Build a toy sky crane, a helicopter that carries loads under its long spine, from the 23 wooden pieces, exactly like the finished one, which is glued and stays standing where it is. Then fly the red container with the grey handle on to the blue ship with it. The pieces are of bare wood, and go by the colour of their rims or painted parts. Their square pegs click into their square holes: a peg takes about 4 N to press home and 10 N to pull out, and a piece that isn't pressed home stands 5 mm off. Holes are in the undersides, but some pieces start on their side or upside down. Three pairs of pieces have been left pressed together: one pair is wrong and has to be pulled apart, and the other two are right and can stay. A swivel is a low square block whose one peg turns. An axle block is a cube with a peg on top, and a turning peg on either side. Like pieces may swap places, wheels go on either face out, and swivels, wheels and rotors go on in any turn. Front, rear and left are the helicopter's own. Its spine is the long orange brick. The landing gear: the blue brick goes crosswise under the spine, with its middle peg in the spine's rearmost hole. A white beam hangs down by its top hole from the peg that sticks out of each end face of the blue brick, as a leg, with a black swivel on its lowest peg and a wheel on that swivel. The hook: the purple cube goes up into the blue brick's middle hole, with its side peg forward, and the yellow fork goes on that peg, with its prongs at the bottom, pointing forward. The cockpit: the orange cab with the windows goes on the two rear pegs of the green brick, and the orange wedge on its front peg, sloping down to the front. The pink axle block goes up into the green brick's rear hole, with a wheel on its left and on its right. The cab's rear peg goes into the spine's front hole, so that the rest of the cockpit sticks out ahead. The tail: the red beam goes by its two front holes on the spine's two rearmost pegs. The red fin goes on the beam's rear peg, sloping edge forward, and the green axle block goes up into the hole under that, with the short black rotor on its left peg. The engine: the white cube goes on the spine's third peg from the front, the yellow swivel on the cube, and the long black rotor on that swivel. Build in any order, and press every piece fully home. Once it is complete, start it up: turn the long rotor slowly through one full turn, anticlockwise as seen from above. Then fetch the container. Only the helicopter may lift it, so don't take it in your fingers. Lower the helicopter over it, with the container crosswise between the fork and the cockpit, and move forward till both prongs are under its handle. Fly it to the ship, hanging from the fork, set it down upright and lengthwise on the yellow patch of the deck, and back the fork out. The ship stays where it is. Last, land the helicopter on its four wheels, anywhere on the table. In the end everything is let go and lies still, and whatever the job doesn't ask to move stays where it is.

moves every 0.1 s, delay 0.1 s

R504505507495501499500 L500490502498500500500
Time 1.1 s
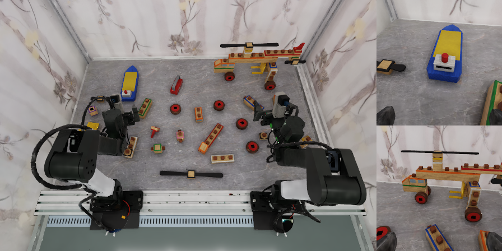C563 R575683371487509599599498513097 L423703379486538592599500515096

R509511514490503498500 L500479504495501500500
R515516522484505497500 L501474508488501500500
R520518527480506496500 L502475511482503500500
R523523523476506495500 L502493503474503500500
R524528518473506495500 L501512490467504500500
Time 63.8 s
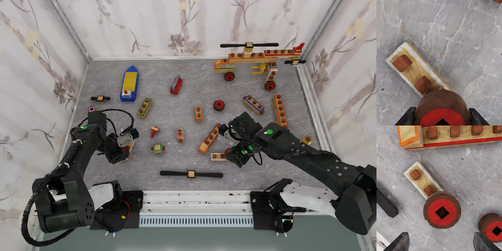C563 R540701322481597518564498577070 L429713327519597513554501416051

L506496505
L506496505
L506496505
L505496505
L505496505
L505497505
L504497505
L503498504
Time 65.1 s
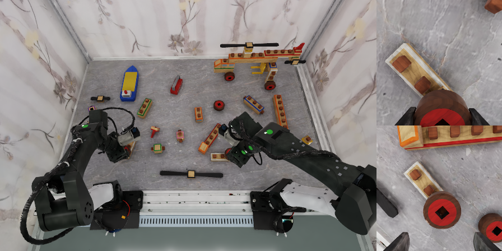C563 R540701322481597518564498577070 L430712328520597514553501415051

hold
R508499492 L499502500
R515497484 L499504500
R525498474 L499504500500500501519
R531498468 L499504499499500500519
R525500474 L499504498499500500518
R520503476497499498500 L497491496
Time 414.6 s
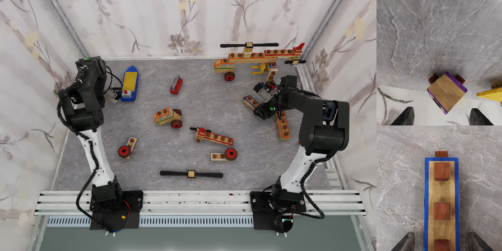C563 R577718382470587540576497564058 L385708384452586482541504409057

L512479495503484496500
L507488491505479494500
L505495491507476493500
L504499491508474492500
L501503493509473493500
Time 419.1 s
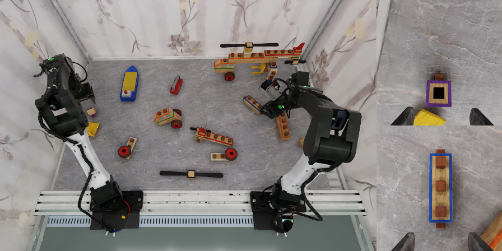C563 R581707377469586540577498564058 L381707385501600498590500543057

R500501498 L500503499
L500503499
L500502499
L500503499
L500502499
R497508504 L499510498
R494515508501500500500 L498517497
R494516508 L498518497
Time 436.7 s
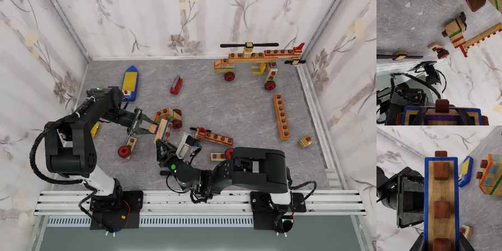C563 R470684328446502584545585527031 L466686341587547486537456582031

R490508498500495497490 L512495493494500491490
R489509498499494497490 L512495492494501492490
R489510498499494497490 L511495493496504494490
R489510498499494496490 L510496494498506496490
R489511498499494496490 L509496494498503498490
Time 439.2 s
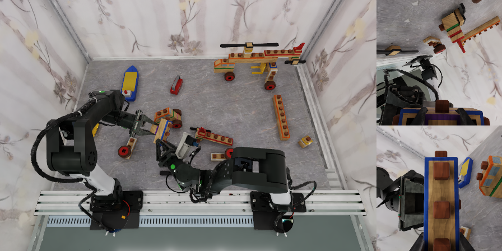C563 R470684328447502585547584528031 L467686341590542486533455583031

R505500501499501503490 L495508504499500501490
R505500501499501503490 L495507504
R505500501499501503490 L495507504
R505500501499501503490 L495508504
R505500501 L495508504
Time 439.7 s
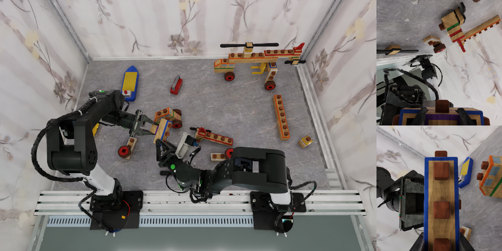C563 R470684328447502585547584528031 L467686340590541486533455583031

R505500501 L495508504
R505499501 L495507505
R504498502 L495506505
R504498502 L496505504
R504497502 L497504504
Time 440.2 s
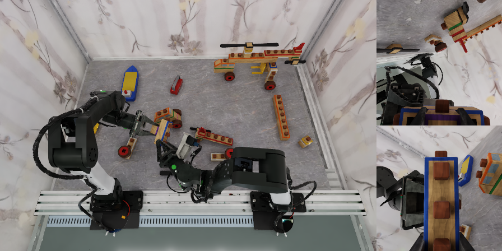C563 R470685328445502584545585527031 L468687340590540484534456583031

R504497502 L497504504
R503497501 L497504504
R503497501 L497504503
R503497502 L497504503
R504497503 L497504503
R503497502 L497504503
R503498501 L497504503
R503497502 L497503503
R503498502 L498503503
R503498502 L498503503
R503498502 L498504503
R503498502 L498503502
R497502500500499499490 L503497497499499500490
R490507497500495497490 L509491492497499497490
R489508497500495497490 L510490491497499497490
R486509496500494496490 L511489489497500496490
R486510495500494496490 L510490490499504497490
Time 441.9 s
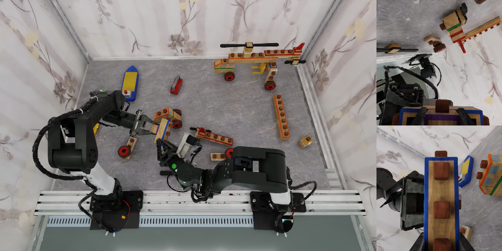C563 R470684329446501584544586527031 L468686341590541486532458585031

R487511495500494495490 L510490490501507497490
R487511496500494495490 L509490490501503500490
R487512496500494495490 L508491490499497501490
R486512495499494495490 L507493489496494498490
R486512494499493495490 L507493488493492493490
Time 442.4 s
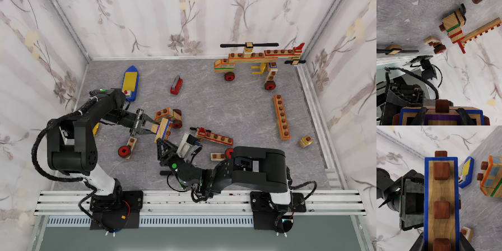C563 R471684329446501584544586527031 L468686341589544487533457584031

R487513495499494494490 L510494489492498488490
R488511496499495495490 L512492490492504484490
R489507497500495495490 L514488491495509486490
R490505496500495496490 L513485491498511490490
R490501494501495498490 L512481488501506497490
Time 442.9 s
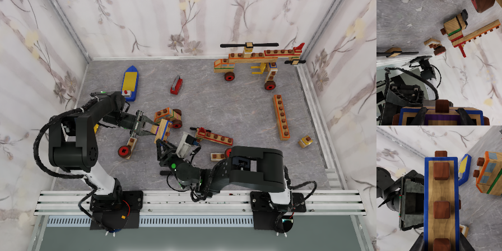C563 R470687330446504584546585526031 L467689342590540484534457584031

R491501491500494498490 L511481485501502502490
R492503491500494498490 L511483484499496501490
R493504491500494498490 L511485483496492498490
R493507492500494496490 L513489484493495491490
R495507494500495496490 L516489486490499484490
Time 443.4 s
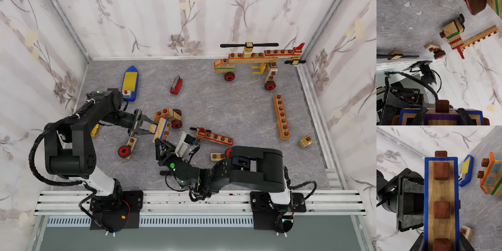C563 R469685329445502584545585527031 L466687341588547491532457584031

R495507495500496496490 L518488488492506482490
R496506495500496497490 L519486488494511482490
R495503495500495499490 L517482488497510489490
R495500494501495500490 L515479488500508496490
R494499492501495500490 L514479485498502496490
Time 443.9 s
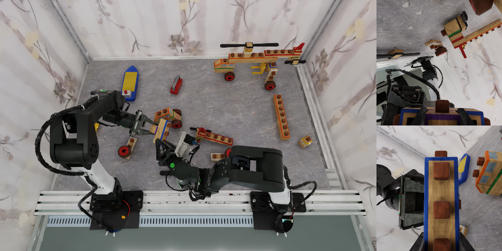C563 R469687330446504584547584526031 L466689342590542484535457583031

R494500492500495500490 L514480484496498494490
R498499494500497500490 L511485487497498495490
R502499495500499501490 L508489490497498495490
R505497496 L507491492498500496490
R507496497500501502490 L506493494499500496490
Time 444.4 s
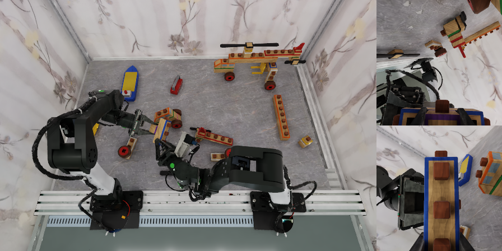C563 R469686329445503584546584527031 L466688342589544487534457584031

R509495497 L505494495499500497490
R511493498500503503490 L503496496
R513491499500504503490 L502497497500500498490
R515491499500505504490 L502498498501500499490
R515491499500505504490 L502498498
R515491499500505504490 L502498498
R515491500500505503490 L502498498
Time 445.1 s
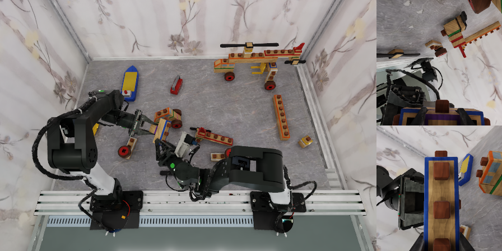C563 R469686329445503583546585527031 L466688342589544486534457584031

R515491500500505503490 L502498498
R515491500500505503490 L502498498
R515491500500506503490 L502498499
R514490501501506503490 L502498500
R512492502500507503490
R512493503500507503490
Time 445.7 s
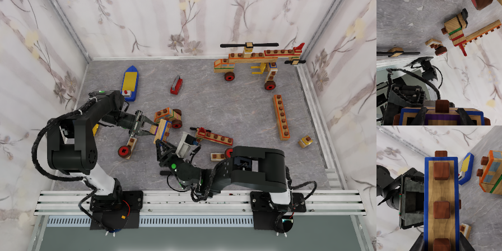C563 R470686328444503583545585528031 L467688341589543486534457584031

R512493503500507503490
R512493503500507503490
R512493503500507503490
R512493503500507503490
R511493503500507503490
R511493503500507503490
R512493503500507503490
R512493503500507503490
R506496501500503501490 L500500501
R500500500500500500490 L500500500500500500490
L500500500500500500520
L500500500500500500520
L500500500500500500518
R504498505500504502490
R504498506500504502490
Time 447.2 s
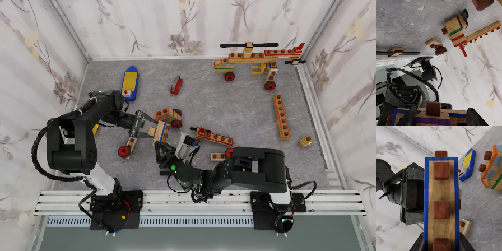C563 R469686327441504581545584529031 L467688341589543486533458584050

R504498506500504502490
R504497505500503502490
R504497505500503502490
R504498505500503502490 L490500504
R504498505500503502490 L481501508
R504498505500503502490 L474511515
R504500505499503500490 L473522519500502502500
R503502504 L482520512500503502500
R503502503 L482518503498505510540
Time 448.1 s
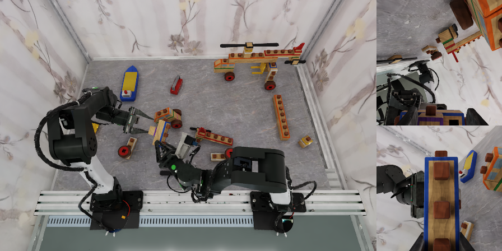C563 R469685327442502581544585529031 L459691348590542490530455584050

R502501503 L478515499497505516540
R502501503 L469513500496503522524
R502501503 L464514499494502526500
R501499502 L462513496492500528500
R501498502 L461511496491499529500
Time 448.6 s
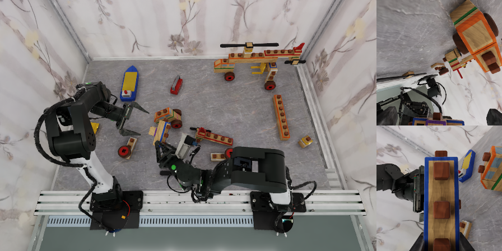C563 R469686327442503581545585528031 L450695352580559491540458582091

R501498502 L459507496492497530500
R500497502 L456503496493496530500
R500497501 L455499496494494530500
R500497500 L453498496494493530500
R500497500 L452496496494492529500
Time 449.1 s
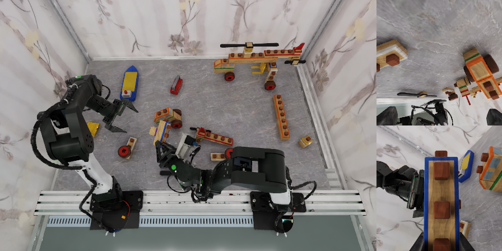C563 R469686327443504582545585528031 L435697356558581494547473584091

R500497500 L451494496494491529500
R500497500 L451491495495490529500
R500497500 L450488494496489529500
R500497500 L450484494496489529500
R500497500 L449482494497488528500
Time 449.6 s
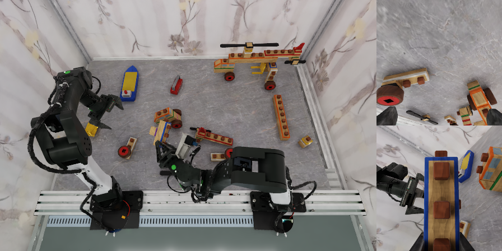C563 R469686327443504582545585528031 L419694359531595500543486589091

R499497500 L449489494497487528500
R500497500 L449496494498486528500
R500497500 L450509496499486527500
R499497500 L452519499500487526500
L459522498500489522500
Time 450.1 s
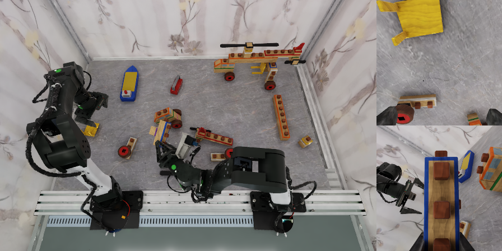C563 R469686327443504582545585528031 L403693359504600503531496595091

L462520500501490521500
L465517501502490519500
L467515500502491518500
L471512499501492516500
L477506500501494513500
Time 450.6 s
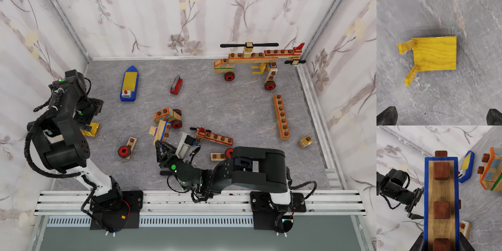C563 R469686327443503582545585528031 L393702359486599505521498598091

L481505499500496511500
L484507498499497509500
L485509496498497508500
L486510495498497508500
L487511495497497507500
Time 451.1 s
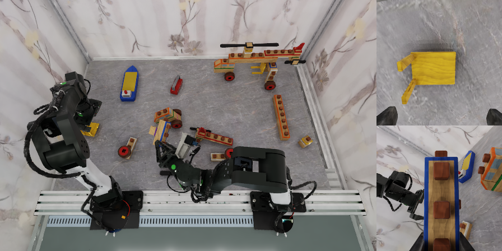C563 R469686328443503582545585528031 L390703360481598507519496598091

L487512495497497507500
L487510495497498507500
L488510494496498506500
L490508494496498506500
L491506494496498505500
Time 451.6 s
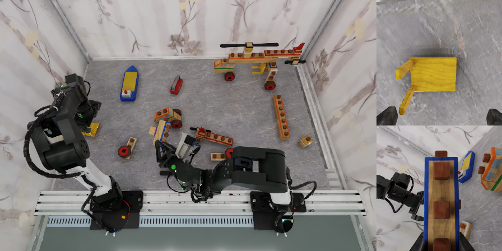C563 R469685328443503582545585528031 L389705360479598508517496598091

L492506493495498505500
L492507493495498505500
L493506494496499504500
L495504496497499503500
L497501498
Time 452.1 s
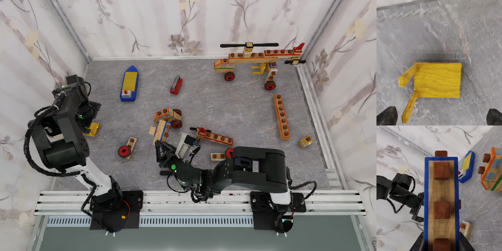C563 R469685328443503582545585528031 L387707359476597505517499599091

L498499499
hold
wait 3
L498508499
L496516498
L496517498
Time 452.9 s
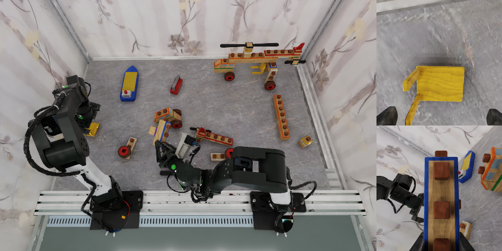C563 R469685328443503582545585528031 L386708359474597504515500599091

L496518500
L497515504
L497514505
L498512503
L498510503
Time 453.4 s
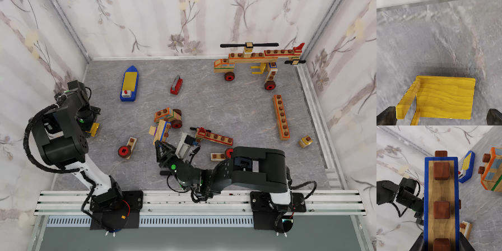C563 R469685328443503582545585528031 L384714358475597503514501599091

L498510503
L498510503
L499511502
L499510502
L500507501
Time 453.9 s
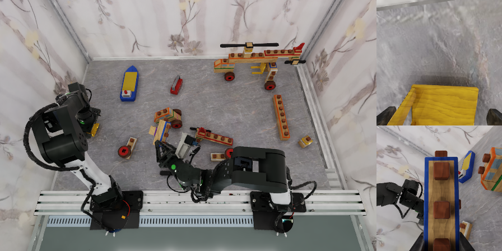C563 R469685328443503582545585528031 L383717358474597503514500599091

L500505501
L501503501
L501502501
L502502501
L502503500
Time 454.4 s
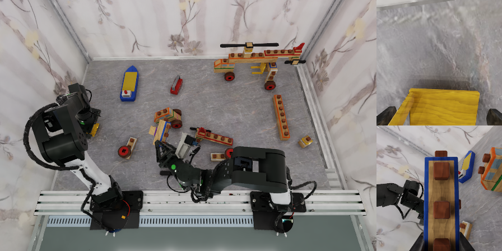C563 R469685328443503582545585528031 L383718359474597504514500599091

L502503500
L502502500
L501501501
hold
hold
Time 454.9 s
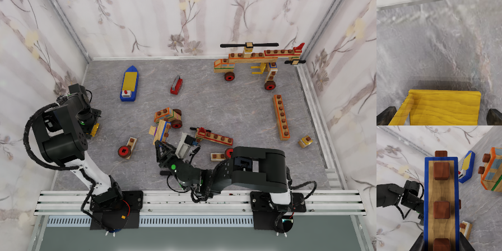C563 R469685328443503582545585528031 L383718359474597504516500599091

hold
hold
hold
hold
R493492510499499497490 L499500500500500500460
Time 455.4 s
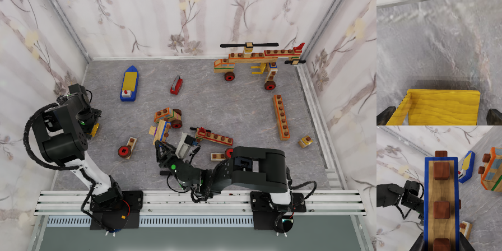C563 R469685328443503582545585528031 L383719359475597504516500599091

R486483519497497495490 L499499500500500501460
R488483518497497495490 L499499500500500501460
R491479519495496494490 L499499500500500501460
R493482519492494492490 L499499500500500501460
R491480522490493490490 L499499500500500501460
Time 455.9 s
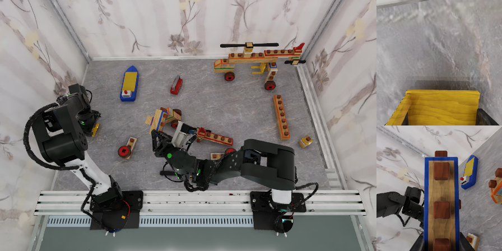C563 R465677336442508581549583526031 L383719359475597504516500599065

R493484516492494492490
R501485515490495491490
R507487514489494490490
R510480516487494489490
R509480512490495493490
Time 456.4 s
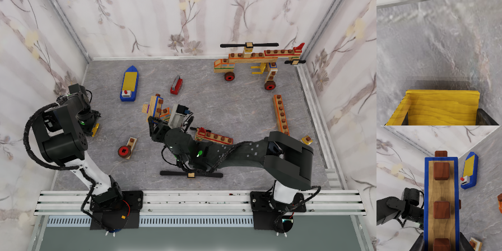C563 R465668344439520577554581522031 L383719359475597504516500599065

R516484513487495493490
R522494513482495491490
R520499511482495491490
R523507515480496493490 L500487500
R523520515478495493490 L500476500
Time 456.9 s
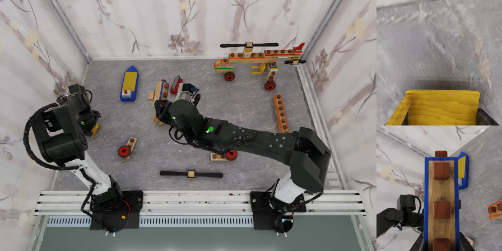C563 R472660353440536571560579511031 L383719359474597504516500599065

R517524509480496494490 L500474500
R519525508478496495490 L505468512502505503490
R520525508476497496490 L512467520504510505490
R523526508473498497490 L520470528505516507490
R527528509471499498490 L528473534506521508490
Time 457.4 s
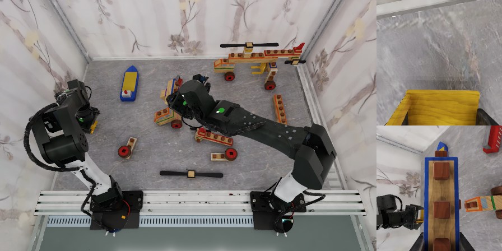C563 R482665360441555559565576494031 L384713361473596505520501598065

R518527503476499498490 L521478528505516507490
R517527497475499499490 L520478530507516508490
R518524496475500499490 L521476533508517509490
R514519495478499500490 L519477531508515508490
R518517497478501501490 L524474534510516508490
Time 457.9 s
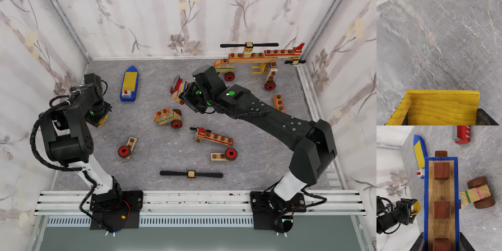C563 R493670365442569543564571472031 L397710369467594514545503589065

R520517496476502502490 L526472535511516508490
R516516494478502502490 L524473532510515508490
R517514494477502502490 L528471533511516508490
R517513492476502503490 L530469533512516508490
R515511491477502503490 L528470531512515507490
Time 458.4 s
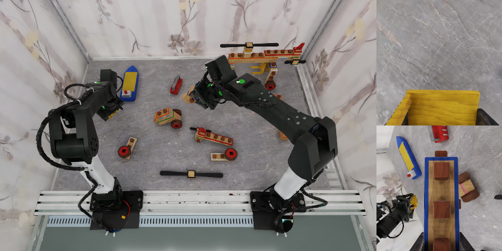C563 R501671366441575530560566455031 L408707377464590525561503579065

R517510490476503504490 L532468531513516507490
R517509489476503504490 L534466531513516507490
R515508488476503504490 L533466529513515507490
R515507488476503505490 L537465529513515506490
R514505486475504506490 L538465527514515506490
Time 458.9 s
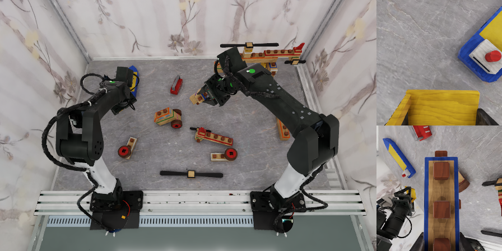C563 R509670366438576519554559439031 L421703384464586537576504564065

R514505486476504506490 L538464526514515506490
R514503486476504507490 L541463524515515505490
R513501486475504507490 L542462523515515505490
R512500486475504508490 L543460523515515504490
R511498486475505508490 L545459521516515504490
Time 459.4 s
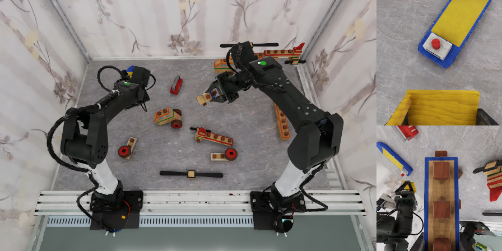C563 R516668365433574509545550426031 L437699388467580550588506547065

R511498484475505509490 L546458519516515504490
R511496485475505509490 L547458517516515503490
R506499486479503507490 L535461515514511502490
R505498487479504508490 L535460513515510501490
R506498487478504509490 L538458511515510501490
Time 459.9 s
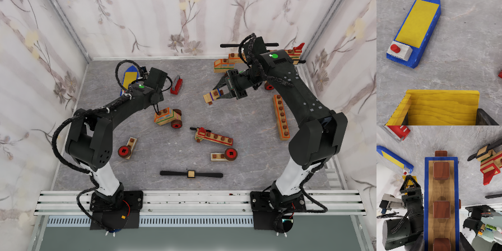C563 R522664364428570504536542416031 L451695389473575561594508532065

R508495487476505510490 L546456510516513501490
R506496489479504508490 L538459510515510499490
R506501490479504509490 L537459508515510499490
R505505490478505510490 L538457506515510499490
R507508492476506512490 L545455504516512499490
